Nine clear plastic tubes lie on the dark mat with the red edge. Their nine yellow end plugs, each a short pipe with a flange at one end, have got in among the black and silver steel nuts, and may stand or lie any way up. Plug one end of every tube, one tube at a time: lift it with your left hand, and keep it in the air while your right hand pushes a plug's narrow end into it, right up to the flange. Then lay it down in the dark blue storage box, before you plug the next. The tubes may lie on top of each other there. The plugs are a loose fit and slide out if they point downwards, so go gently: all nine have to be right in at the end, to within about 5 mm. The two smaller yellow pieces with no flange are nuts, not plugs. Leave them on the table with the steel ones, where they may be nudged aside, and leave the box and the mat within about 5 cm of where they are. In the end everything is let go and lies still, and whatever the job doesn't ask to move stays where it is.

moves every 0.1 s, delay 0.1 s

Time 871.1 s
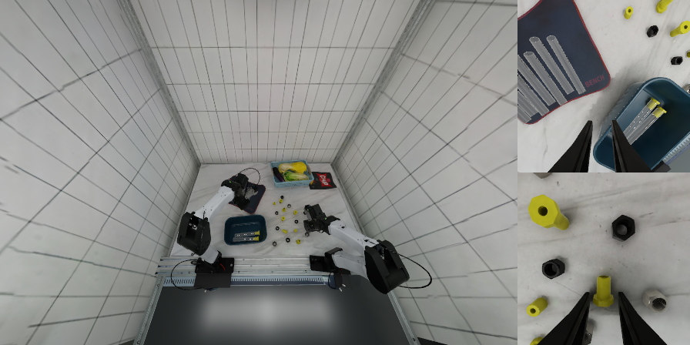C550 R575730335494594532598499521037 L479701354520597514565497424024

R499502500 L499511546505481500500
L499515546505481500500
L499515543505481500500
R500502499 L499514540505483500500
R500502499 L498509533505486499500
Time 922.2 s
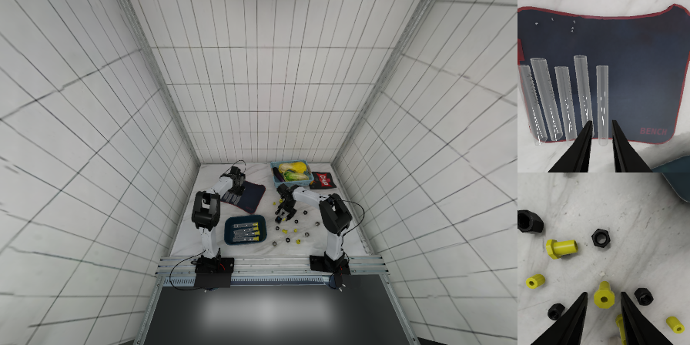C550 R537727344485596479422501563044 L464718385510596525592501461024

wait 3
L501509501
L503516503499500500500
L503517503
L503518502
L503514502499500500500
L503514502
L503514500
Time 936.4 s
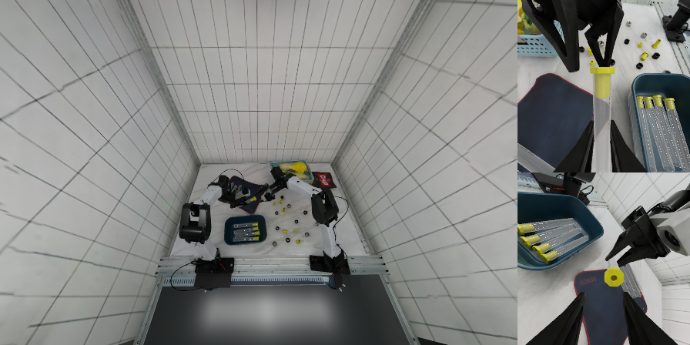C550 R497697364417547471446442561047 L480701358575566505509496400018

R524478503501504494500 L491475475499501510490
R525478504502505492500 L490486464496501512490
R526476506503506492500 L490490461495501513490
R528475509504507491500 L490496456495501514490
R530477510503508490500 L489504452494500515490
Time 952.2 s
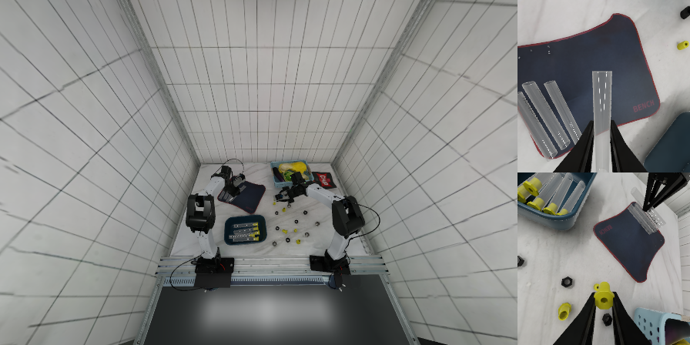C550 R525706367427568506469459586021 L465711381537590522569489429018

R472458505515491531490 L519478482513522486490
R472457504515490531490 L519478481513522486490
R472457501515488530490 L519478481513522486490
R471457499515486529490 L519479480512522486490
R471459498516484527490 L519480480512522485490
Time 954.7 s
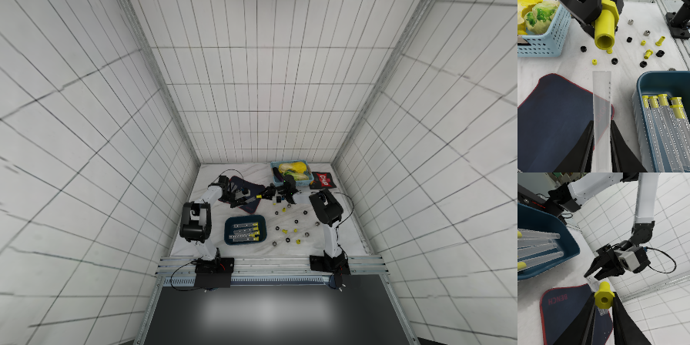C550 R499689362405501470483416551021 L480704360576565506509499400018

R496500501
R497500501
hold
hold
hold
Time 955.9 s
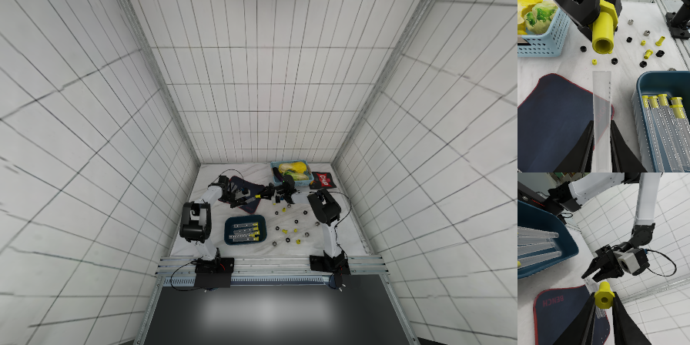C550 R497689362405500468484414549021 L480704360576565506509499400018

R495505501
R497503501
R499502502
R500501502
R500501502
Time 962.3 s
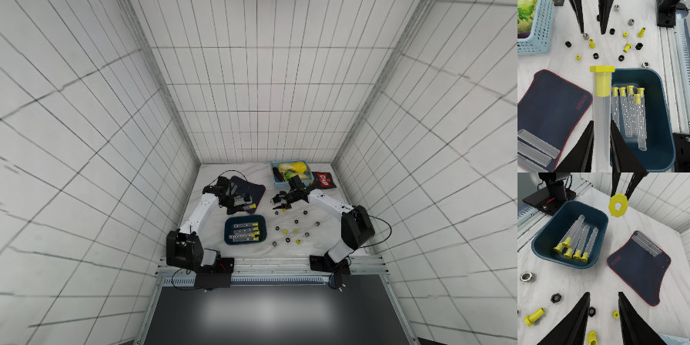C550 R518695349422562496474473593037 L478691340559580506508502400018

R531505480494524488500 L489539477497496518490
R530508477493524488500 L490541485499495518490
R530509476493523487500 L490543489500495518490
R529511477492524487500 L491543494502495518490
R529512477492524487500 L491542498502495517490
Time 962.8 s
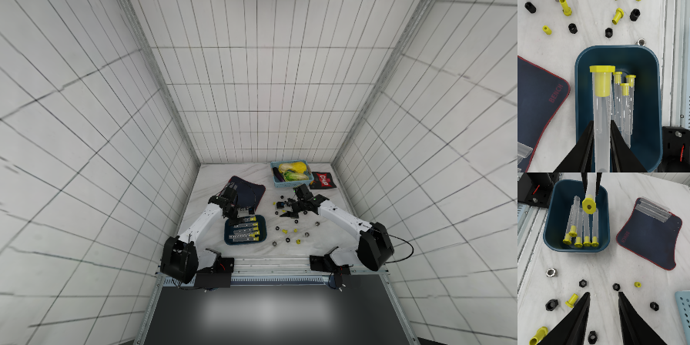C550 R529698340434574508496486599037 L478704329544590502507498400018

R529516476492524487500 L491542502503495516490
R529517476492524487500 L492543505503495515490
R528519477493525487500 L492539507502496511490
R527521478493525487500 L493532507502496508490
R521514487496519491500 L493520508503497505490
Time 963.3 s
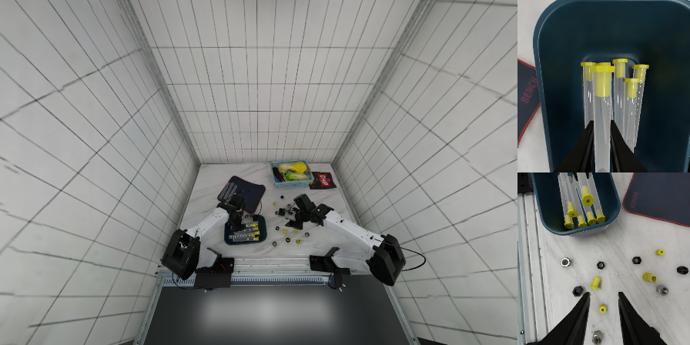C550 R538705328451586513520497598037 L478717327531595502509499400018

R518514491497518492500 L494515506503497504490
R515514493498517493500 L494514504502498504490
R513516491498515493500 L493515501501498505490
R511510495500512495500 L493515500500499505490
R508508500501510497500 L493514499500499505490
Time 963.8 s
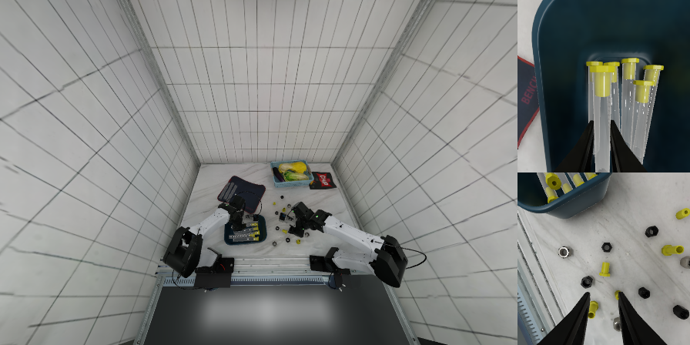C550 R543713322465593513538501593037 L478720329531595505511502401018

R506508502502508498500 L492513499500499505490
R504509501501507498500 L492513499500499505490
R502509502502506499500 L492512499499499505490
R501508503502505499500 L492512498499499505490
R501508503502505500500 L492512498499499505490
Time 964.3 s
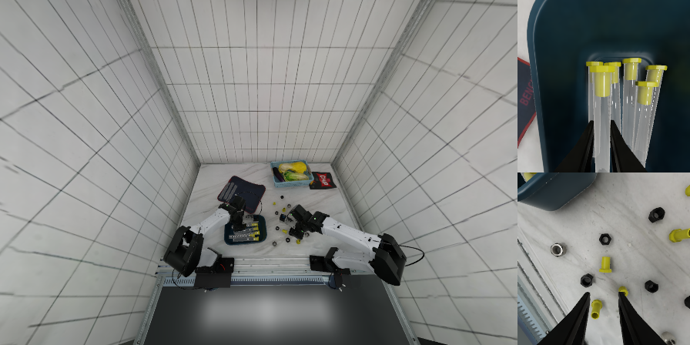C550 R544716321471595513546502589037 L478721329531595505511502401018

R500508504503504500500 L492512498500499504490
R500506504503503500500 L493510498500499504490
R500503504504502500500 L495506500
R500500505504502501500 L497503502
R500499505504501501500 L498503501
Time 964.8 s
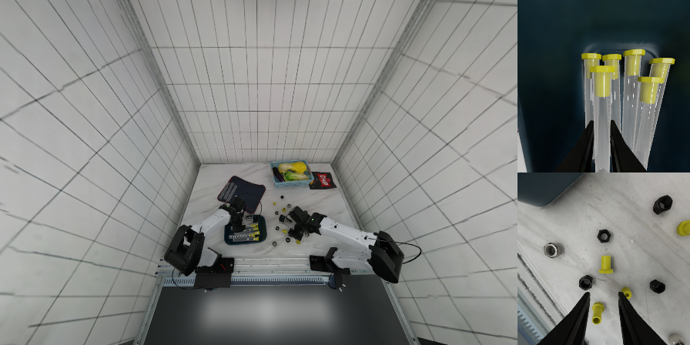C550 R545719320474596513549502587037 L477723329528596505511502401018

R501499505504501501500 L498502500
R501499505504500501500 L499502499
R500498504503500502500 L499501499
R500497503503500502500
R500497503
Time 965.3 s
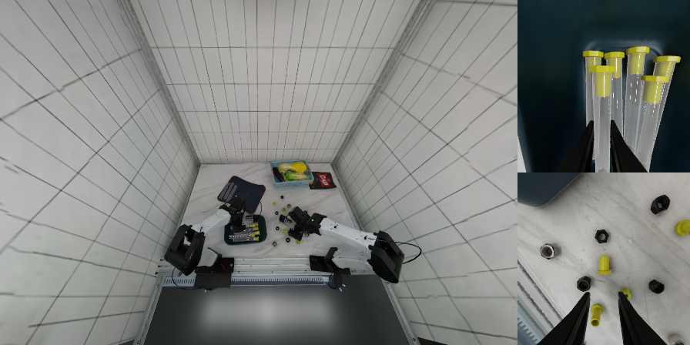C550 R545720321474595514550501587037 L476724329527596506511503401018

R500498502
hold
hold
hold
R499503500 L500500499499500500514
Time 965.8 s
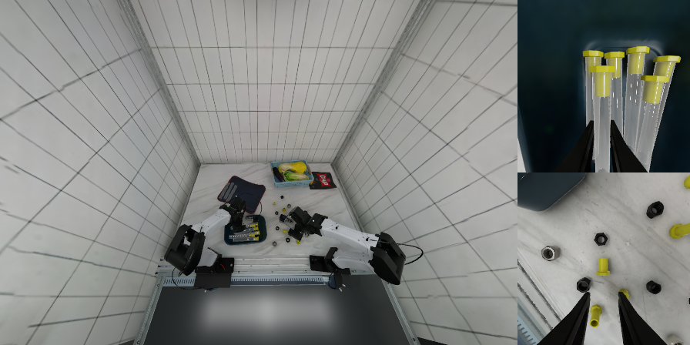C550 R544719322472595516550500587037 L476724329527596506511503401018

R498506500 L500500499499500500506
R497509501 L499489499
R496511502 L498477499
R495512502 L497466500
R495511502499499499500 L498457503
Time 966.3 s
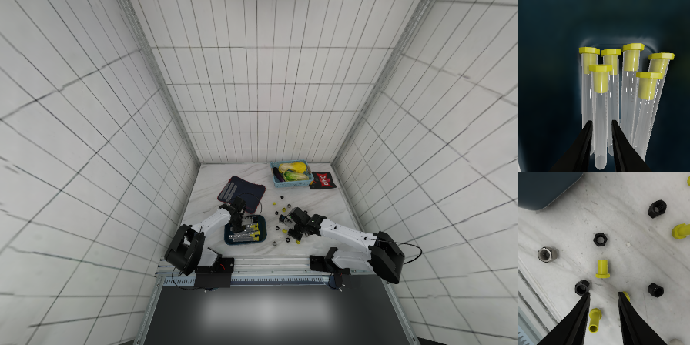C550 R544721322472595517550500587037 L476722328525597503511501401024

R495510502 L495453504502496498500
R495509502 L491453504500491499500
R495509501 L489453505499488499500
R496509500 L486457513499485500500
R496509500 L482462520499482500500
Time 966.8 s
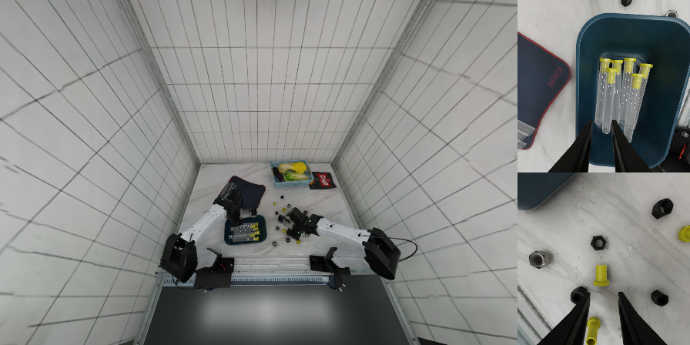C550 R543724323472595517550500587037 L474705332527596508519503402024

R496509499 L480466525499481500500
R495509499 L479477530498481500500
R496509499 L479484534498482500500
R496509500499498500500 L479489537499482500500
R496510500 L480493540500482500500
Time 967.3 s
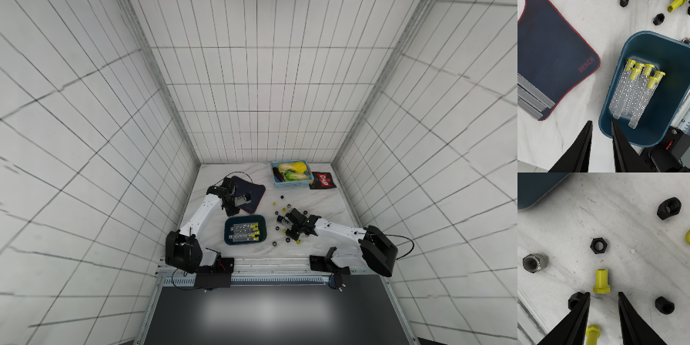C550 R542726323472595516549499587037 L467696343525596513542501409024

R496512500 L481496542501482500500
R495513500 L481499544502481500500
R496509499 L481502546503481500500
R496505499 L482504548504481500500
R497503499 L482505550504481500500
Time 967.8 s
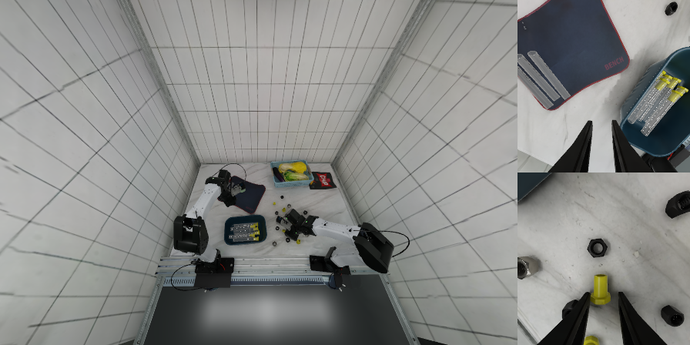C550 R541729324472595516549499587037 L460698358521597514562498421024

R498503498 L483507550505480500500
R498503497 L483509550505480500500
R499504497 L483511549505480500500
R499503497 L483514549505480500500
R499502497 L484516546505480501500
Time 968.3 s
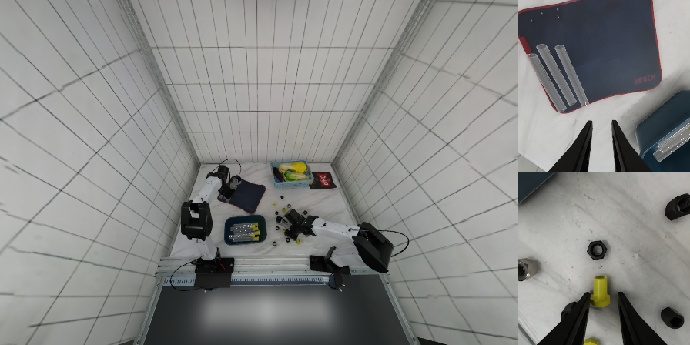C550 R541730324472595516549499587037 L454705373517597518578498437024

R499501498 L486514541505482501500
L488510536505484501500
L490507531506487500500
L491506527506489500500
L492505523505490501500
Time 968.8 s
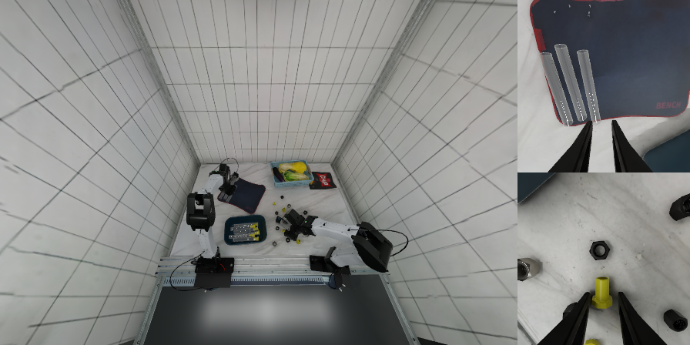C550 R540730324472595516548500588037 L451713383513597520588499453024

L493505521505492501500
L494504519504493501500
L494502519505494501500
L495502518505494501500
L495502518504495501500
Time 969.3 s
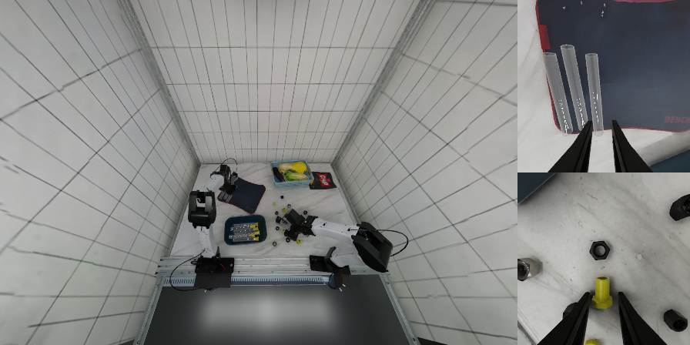C550 R540730324472595516548500588037 L451717386511597522591499460024

L495501517504495501500
L495499515504497501500
L496497513504498501500
L496495512504498500500
L496495511504498500500
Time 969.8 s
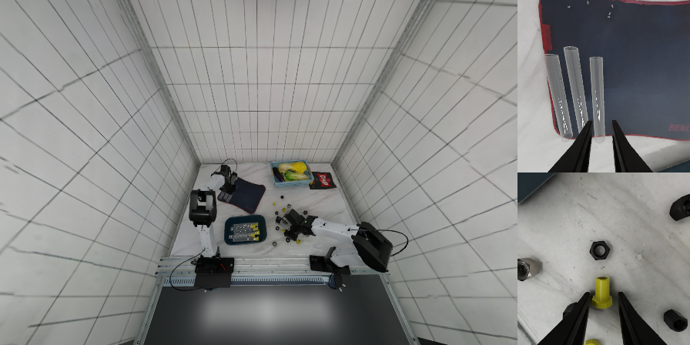C550 R540730324472595516548500588037 L450719388510597522593499463024

L496495511504498500500
L496495511504499501500
L496495510503499501500
L497497507
L497500503
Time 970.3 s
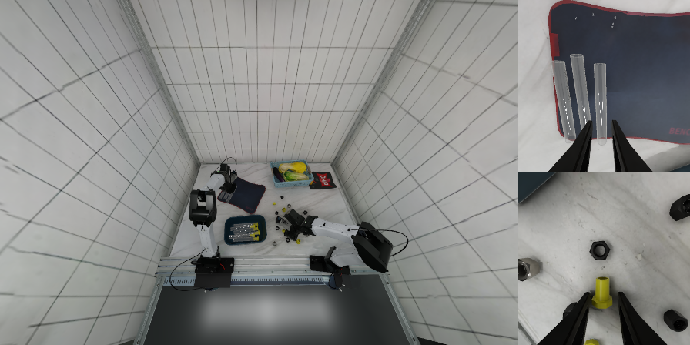C550 R540730324472595516548500588037 L450718391509596525593501463024

L499502500
L499502499
L500501499
hold
hold
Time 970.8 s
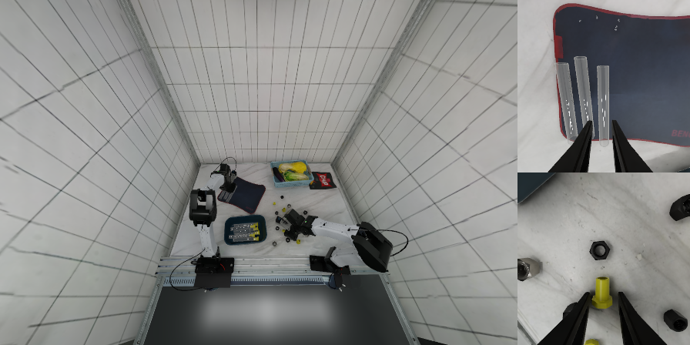C550 R540730324472595516548500588037 L449718391509596526593501464024

hold
L501509501
L502516502499500500500
L502517502
L503518502498500500500
L503516501
L503515501
L504513501499500500500
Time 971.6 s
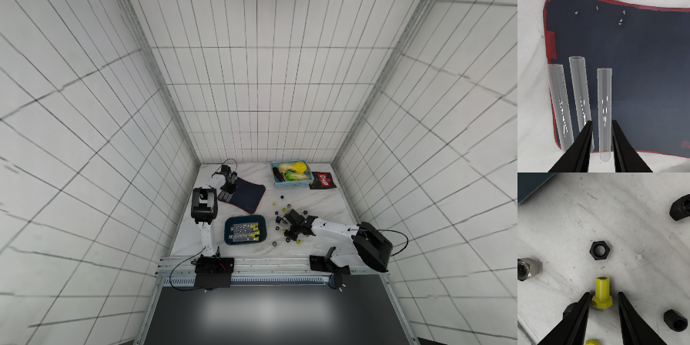C550 R540730324472595516548500588037 L449723393508597524593501464024

L504511500
L504511500
L503511500498500500500
L503513500
L503513500
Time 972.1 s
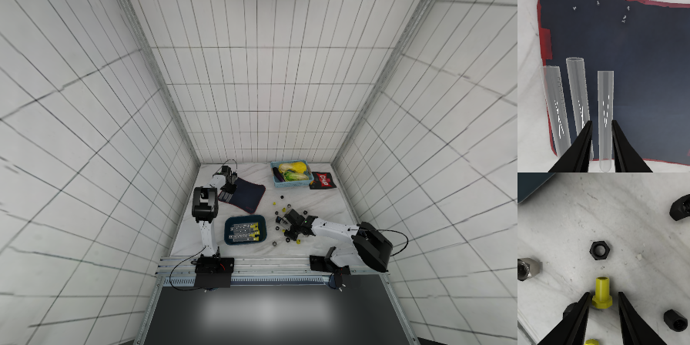C550 R540730324472595516548500588037 L449726393509597524594500465024

L503512499
L502511499
L503505499
L503502499
L503501499
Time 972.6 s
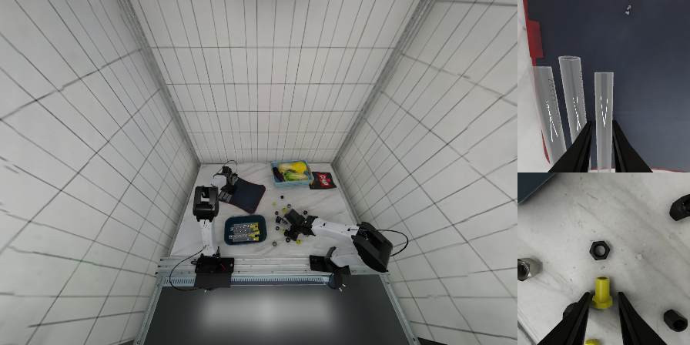C550 R540730324472595516548500588037 L449729394508597523594500465024

L502502499
L501502498
L501502498
L501502498
L501502497
L501502497
L501502498
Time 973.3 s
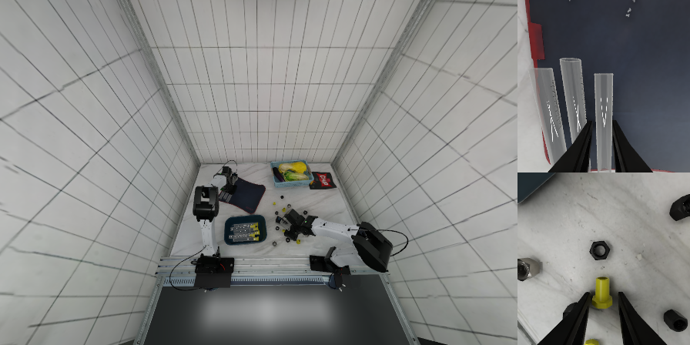C550 R540730324472595516548500588037 L450729394508597523594500465024

hold
hold
hold
R500501499500500499470 L500500500500500500483
R500501499500500499470 L500500500500500500483
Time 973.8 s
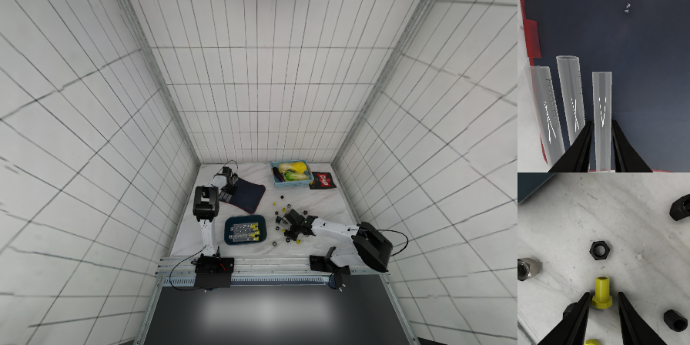C550 R540730324471595516548500588030 L450729394508597523594500465021

R501501499500500499486 L500500500500500500489
R501500499500500499488 L500500500500500500490
R500489502500500499488 L500490500500500500490
R498478504500500499488 L500480500
R493467509505498499490 L500467500
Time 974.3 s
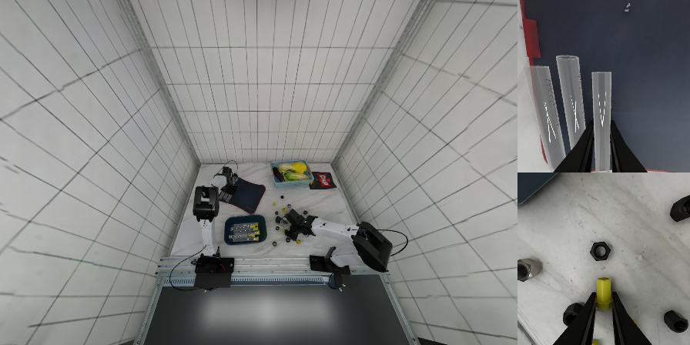C550 R541730323472595515548501588021 L450729393508597522594500465018

R487459516511495500490 L500455501
R485457520516493501490 L503450500504505497490
R485458523520491500490 L505449497506511495490
R485458526522491500490 L509452489508517491490
R483458527523490500490 L514456486510521489490
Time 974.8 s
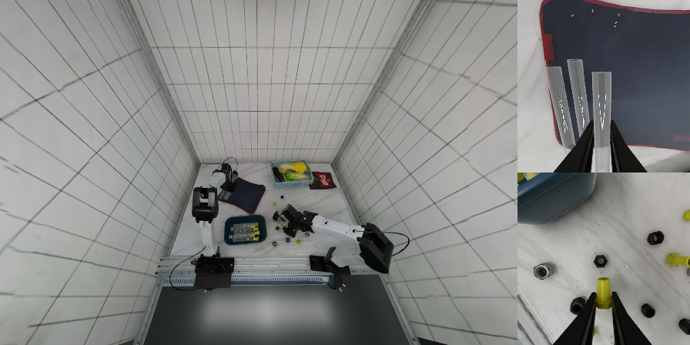C550 R536720327472594521540491591021 L451720392510597521592499461018

R482457530524490501490 L517463482510523488490
R480456531524490501490 L519470479510524487490
R478455533525490502490 L521474479511525486490
R475454534526490503490 L523476479512525486490
R474456535526490503490 L523475481513525486490
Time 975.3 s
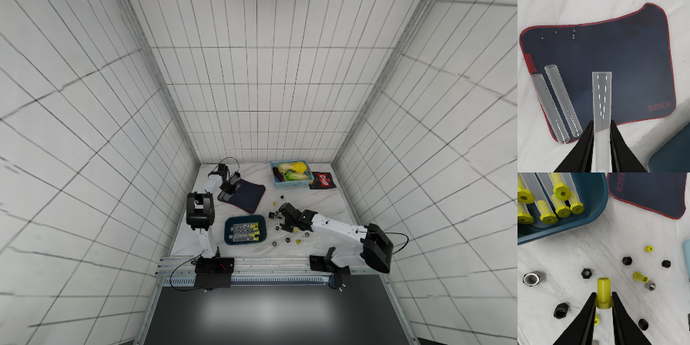C550 R531711335470588537526471592021 L457712384528593522578491439018

R473458535526490502490 L524475482514525485490
R472458535526490502490 L524476482515525485490
R471457535526490503490 L524478481514525485490
R470456535526490503490 L525478481514525485490
R469455536526490504490 L526478481515525484490
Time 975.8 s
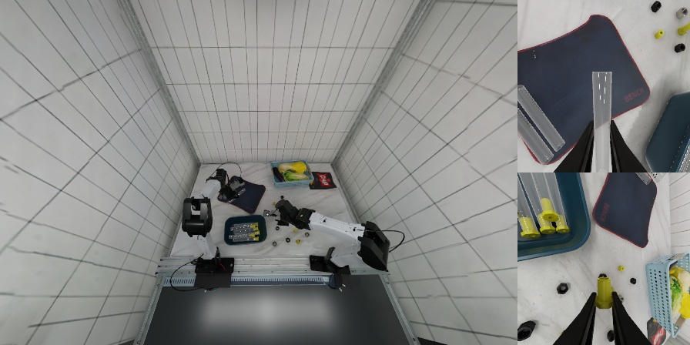C550 R523703344465579551511450586021 L464710375547586520557488419018

R468455536526490504490 L526479479515525484490
R467455536526490505490 L527480478514525484490
R467455536527491505490 L528479478514525483490
R467456536526491505490 L527480479514525483490
R475459529522494506490 L522480483512519486490
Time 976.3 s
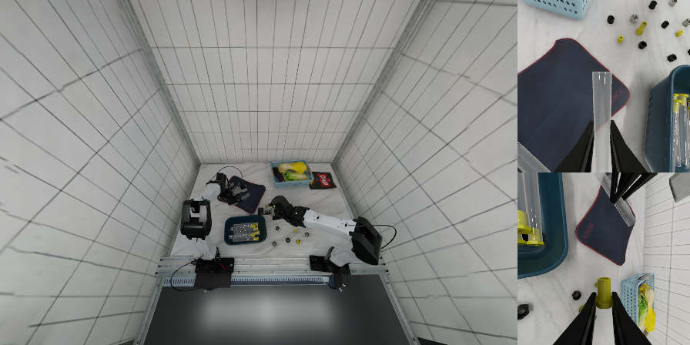C550 R513698353457567561497432573021 L471710367563577513531490406018

R476461527520495507490 L522480484511516488490
R477463524519496507490 L520481485509513489490
R478466524518496507490 L519482485508512490490
R480468522516497507490 L517482488507510490490
R483468519515498507490 L512482492506507492490
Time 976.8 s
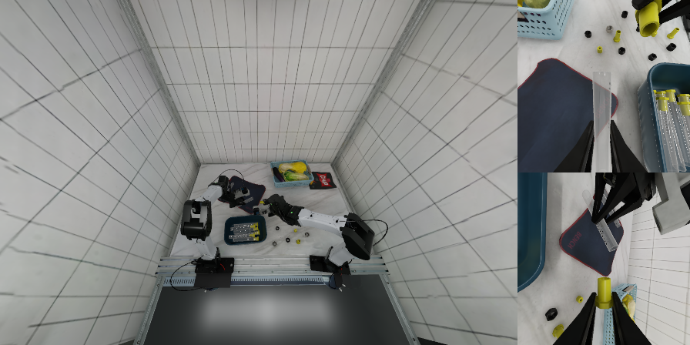C550 R505696358451558565489421561021 L477709362571571507515495401018

R484470516513499508490 L509482495505505493490
R485472515513499508490 L507483496505504493490
R486474514512499507490 L506483496504503494490
R487477513511499507490 L506483497504503494490
R489479512510500507490 L506483497503502494490
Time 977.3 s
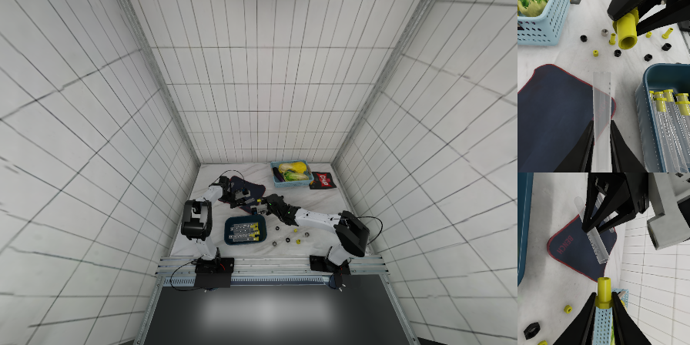C550 R501696361448551568487416553021 L479708361572569506511497401018

R492478511508501507490 L505486497503502495490
R495478509507502506490 L503491497501501497490
R497478508506502506490 L502496497
R497479507506502506490 L500500498
R497480507505502506490
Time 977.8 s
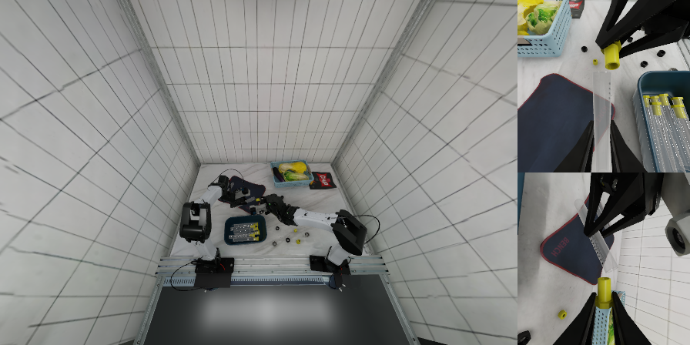C550 R500695362446548569487414550021 L480704360576565507509499400018

R498482506504502505490
R499486505503502504490
R500488504502501503490
R500489503502501503490
R499491502
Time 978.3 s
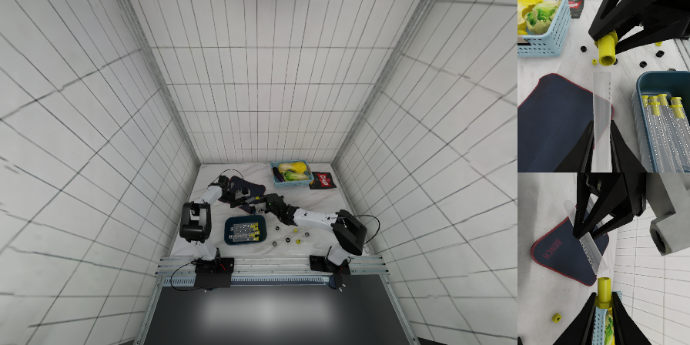C550 R499693363445544571490412547021 L480704360576565506509499400018

R499492501
R500494500
R500496500
R501497499
R501498499
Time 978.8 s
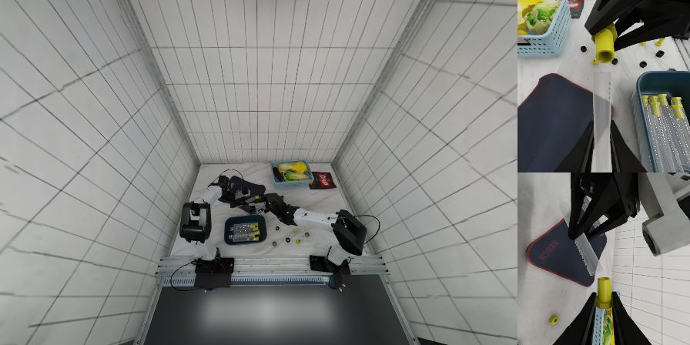C550 R499691364445543572491412546021 L480704360576565506509499400018

hold
hold
hold
R500502500
hold
R500502500
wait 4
R497502500500501499490
R495503501
R494503502500502499490
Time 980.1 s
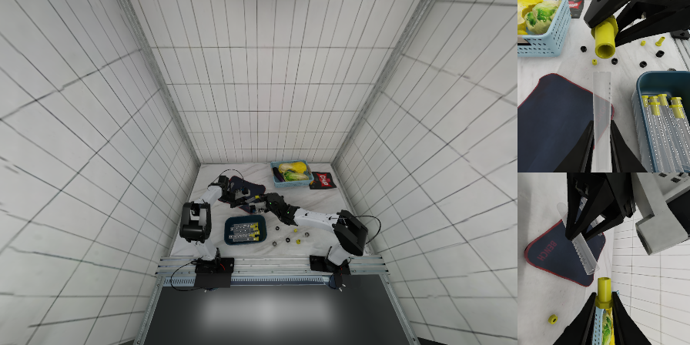C550 R499690364445542572493411546021 L480704360576565506509499400018

R494504501
R494507500
R495511499
R495511499
R495510499
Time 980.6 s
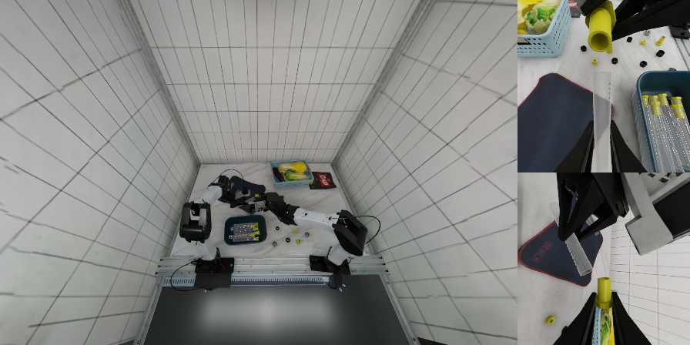C550 R498688365446541574495411545021 L480704360575565506509499400018

R495509499
R497508499
R499506499
R500503500
hold
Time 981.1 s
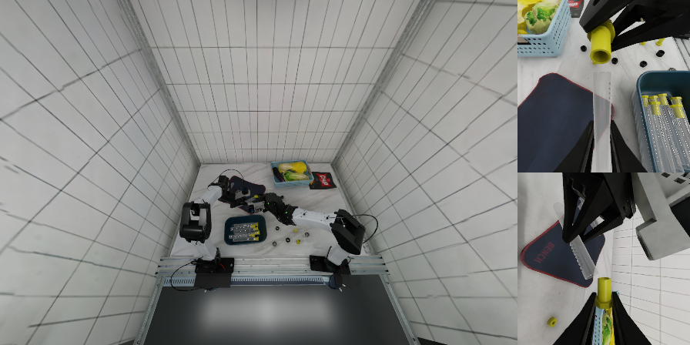C550 R497691364446542573493411546021 L480704360575565506509499400018

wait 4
R499500499
R498500498500500501490
R498499498
hold
hold
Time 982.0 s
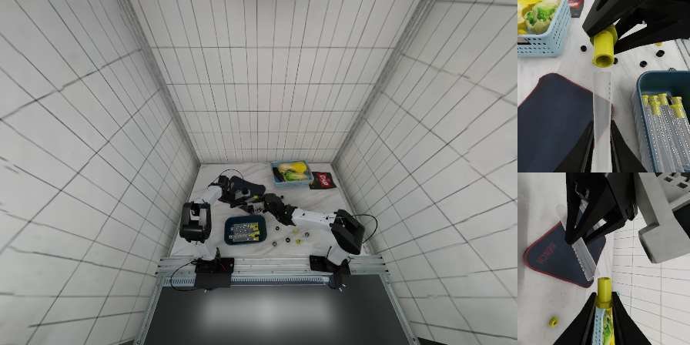C550 R497691364446542573493412546021 L480704360575565506509499400018

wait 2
R499504501499500500490
R499509501499500499490
R499512502498500498490
R499512501
R499510501499500498490
R499509501
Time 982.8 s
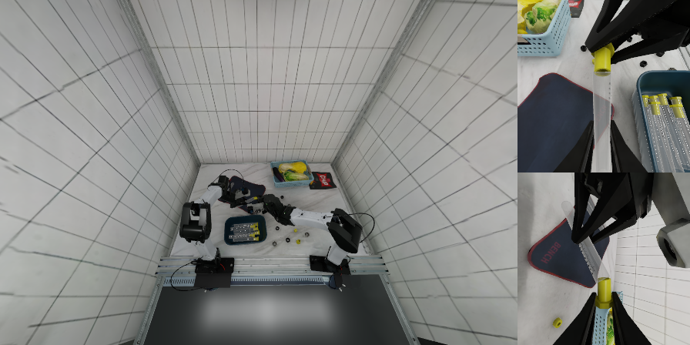C550 R496695364447545572491413548021 L480704360575566506509499400018

R500509499501499496490
R500510497503499494490
R499506498506498491490 L502499500
R497503499509498488490 L502499500
R497503499511497485490 L502499500
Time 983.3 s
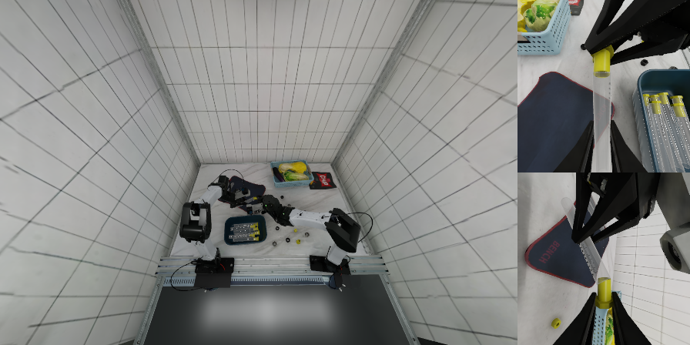C550 R496695364449544574489411545021 L480705360574566506509499400018

R497503499512496484490 L502499499
R496503499513495482490 L502498499
R494503498513495481490 L502498498
R493502498513494481490 L502498498
R493503498513493481490 L502498498
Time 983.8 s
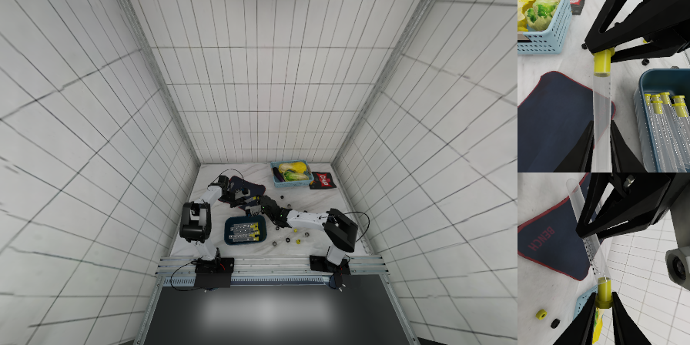C550 R496694365456541580473409531021 L479705361574567507510500401018

R492503498513492481490 L503498498
R490503498513492480490 L503498498
R489503498512492481490 L502498498
R489503498511492482490 L502498498
R490504498509493484490 L502499498
